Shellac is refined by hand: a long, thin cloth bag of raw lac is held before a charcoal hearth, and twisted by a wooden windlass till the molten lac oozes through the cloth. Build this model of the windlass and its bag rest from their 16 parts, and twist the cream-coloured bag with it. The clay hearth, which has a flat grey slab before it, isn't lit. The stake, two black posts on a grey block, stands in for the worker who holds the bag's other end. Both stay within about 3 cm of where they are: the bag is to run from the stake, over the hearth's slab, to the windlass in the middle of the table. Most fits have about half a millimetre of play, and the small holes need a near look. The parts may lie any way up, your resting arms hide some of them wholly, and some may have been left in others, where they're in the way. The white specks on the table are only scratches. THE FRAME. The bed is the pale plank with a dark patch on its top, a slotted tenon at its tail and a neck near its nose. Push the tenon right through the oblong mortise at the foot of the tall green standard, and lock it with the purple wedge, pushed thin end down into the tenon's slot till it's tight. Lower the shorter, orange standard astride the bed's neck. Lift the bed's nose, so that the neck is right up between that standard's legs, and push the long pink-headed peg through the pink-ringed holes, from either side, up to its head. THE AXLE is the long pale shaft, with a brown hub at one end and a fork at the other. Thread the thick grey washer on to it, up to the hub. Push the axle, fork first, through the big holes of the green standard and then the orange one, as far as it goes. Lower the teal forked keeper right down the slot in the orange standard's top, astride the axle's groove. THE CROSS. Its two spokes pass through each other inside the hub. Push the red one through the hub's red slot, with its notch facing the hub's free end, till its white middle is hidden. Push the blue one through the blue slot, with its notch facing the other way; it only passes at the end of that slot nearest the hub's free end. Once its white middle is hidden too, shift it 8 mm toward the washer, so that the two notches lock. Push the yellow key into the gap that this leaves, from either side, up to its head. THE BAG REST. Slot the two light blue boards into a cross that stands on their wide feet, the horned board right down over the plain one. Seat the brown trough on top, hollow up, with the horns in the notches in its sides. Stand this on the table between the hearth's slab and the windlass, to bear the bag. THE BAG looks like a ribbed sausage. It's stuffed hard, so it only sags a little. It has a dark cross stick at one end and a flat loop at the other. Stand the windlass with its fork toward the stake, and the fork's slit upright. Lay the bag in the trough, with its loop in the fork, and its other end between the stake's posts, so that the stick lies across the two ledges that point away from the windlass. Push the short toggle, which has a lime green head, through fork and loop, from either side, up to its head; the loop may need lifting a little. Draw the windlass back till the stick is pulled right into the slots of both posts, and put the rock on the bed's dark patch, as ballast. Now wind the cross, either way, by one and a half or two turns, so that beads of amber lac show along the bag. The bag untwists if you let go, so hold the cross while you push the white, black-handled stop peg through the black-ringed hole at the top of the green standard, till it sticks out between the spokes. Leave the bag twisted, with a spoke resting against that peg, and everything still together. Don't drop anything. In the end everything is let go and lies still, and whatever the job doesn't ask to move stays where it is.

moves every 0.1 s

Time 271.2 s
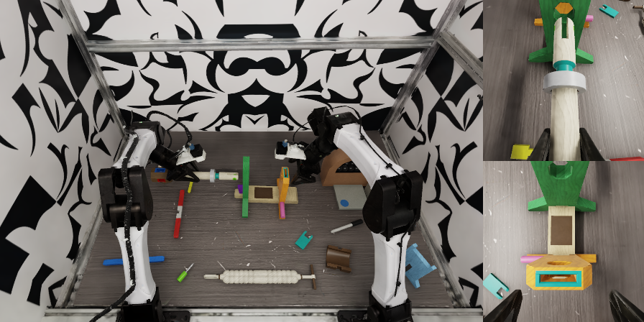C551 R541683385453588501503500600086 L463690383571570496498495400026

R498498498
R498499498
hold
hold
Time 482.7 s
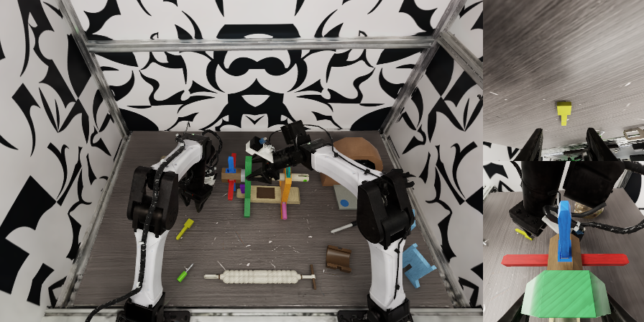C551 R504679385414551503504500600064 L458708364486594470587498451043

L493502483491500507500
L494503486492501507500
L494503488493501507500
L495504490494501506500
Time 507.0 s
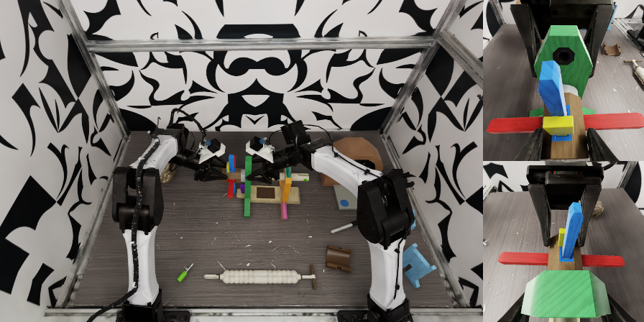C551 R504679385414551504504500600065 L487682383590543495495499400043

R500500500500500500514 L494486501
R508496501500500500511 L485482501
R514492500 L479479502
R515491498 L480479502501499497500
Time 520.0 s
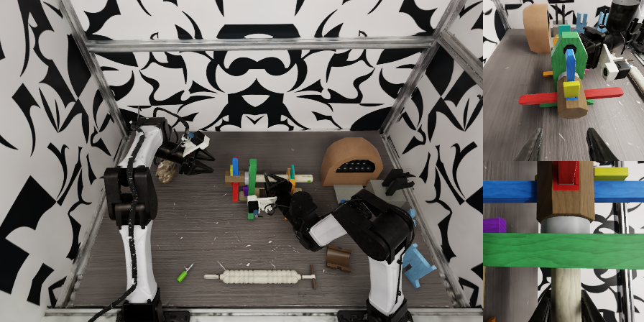C551 R519685384452504587501400505025 L476674384591542495495500400043

R499506500504499499490
R499507500503499498490
R499507500503499498490
R499507500
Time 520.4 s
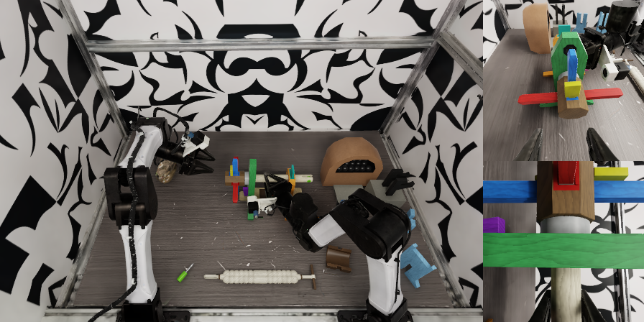C551 R519685384452502587501400502025 L476674384591542495495500400043

R499507500
R499507500
R499507500
R499507500
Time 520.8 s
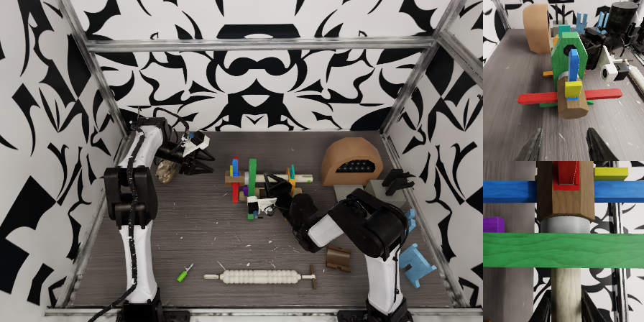C551 R519685384451500587501400500025 L476674384591542495495500400043

R499507500
R499506500
R499505500
R499505500
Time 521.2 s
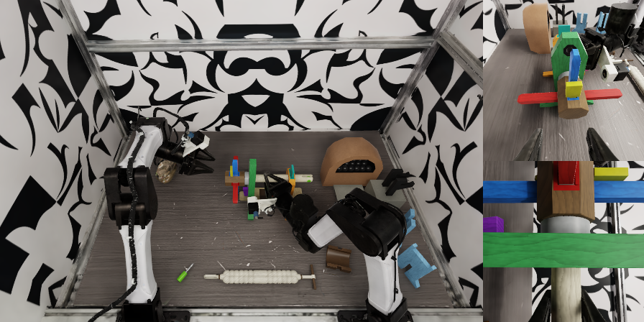C551 R519685384451499587501400499025 L476674384591542495495500400043

R499505500
R499505500
R499505500
R499504500
R499504500
R499504500
R499504500
R499504500
R500504500
R500504500498500499514
R500504500498500499512
R500503500499501500509
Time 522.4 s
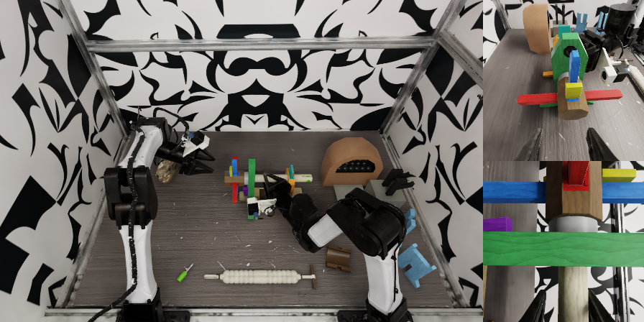C551 R519687384450501587499400501038 L476674384591542495495500400043

R501498500
R501498500
R501498500
R504495493500501501500
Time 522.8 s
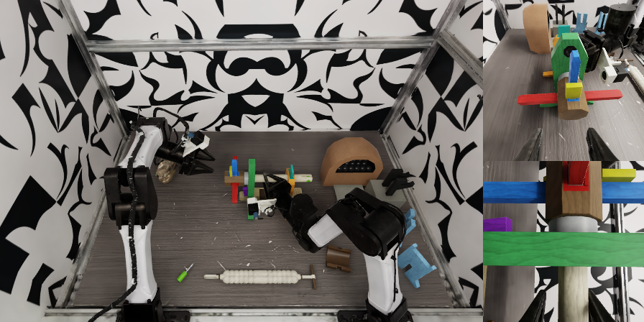C551 R519687384450501587499400501038 L476674384591542495495500400043

R507493487
R507492486
R507491483
R506489484
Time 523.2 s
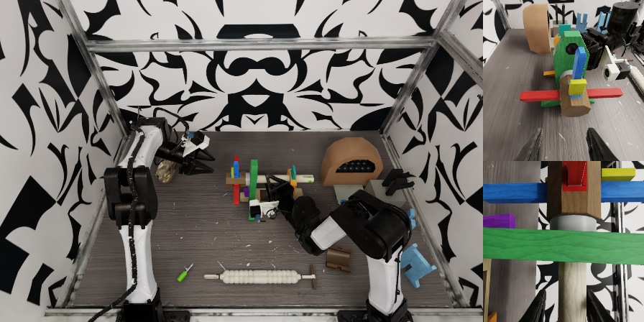C551 R521687381451502587498400502037 L476674384591542495495500400043

R506488484
R506487485
R505486487502500502500
R505484488502500503500
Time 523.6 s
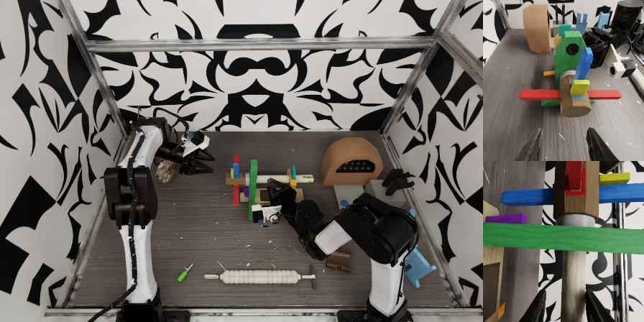C551 R522688377450506586496400505037 L476674384591542495495500400043

R506481490503501504500
R506475493505501506500
R502454499512502511500
R499440504516502514500
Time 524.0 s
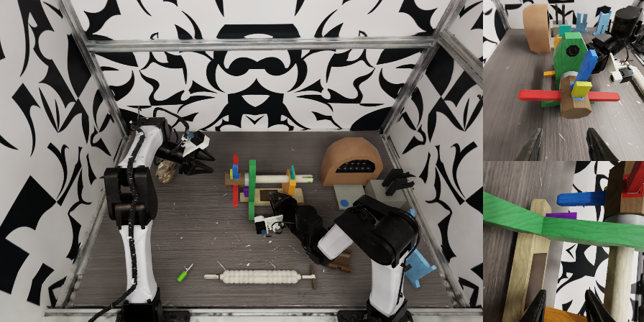C551 R525700373451522584485403517037 L476674384591542495495500400043

R497435506518502516500
R497434506518501516500
R496433506518501516500
R496433506518501516500
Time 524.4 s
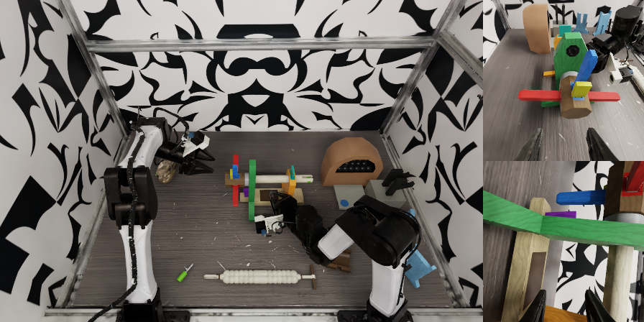C551 R525698373451521585486402516037 L476674384591542495495500400043

R496437505517501516500
R497446505516501514500
R497458504513500512500
R497468503510500509500
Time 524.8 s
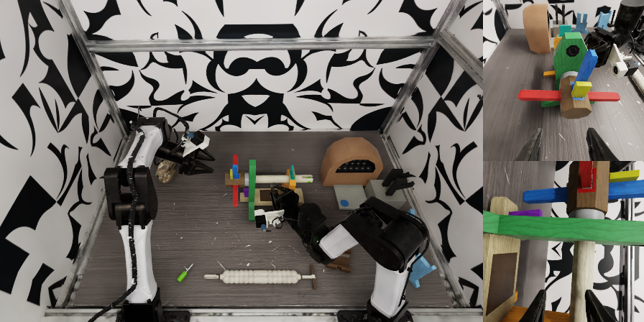C551 R524689374451510587493401508037 L476674384591542495495500400043

R498475502508500507500
R499481501506500505500
R499487500505500504500
R500492500503500502500
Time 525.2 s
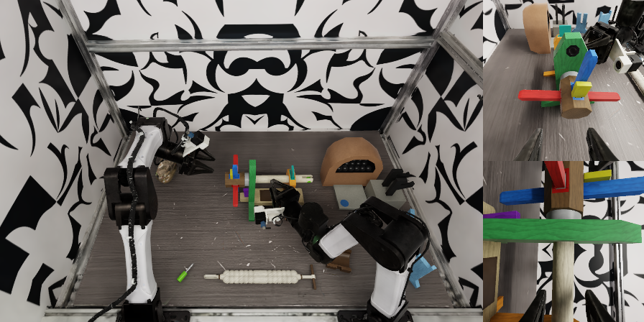C551 R524684374451503587499400502037 L476674384591542495495500400043

R500497500
hold
R500502500
R500503500
R500503500
R500503500
R500503500
R500503500
R500503500
R500502500
R506503491 L509496494499498500500
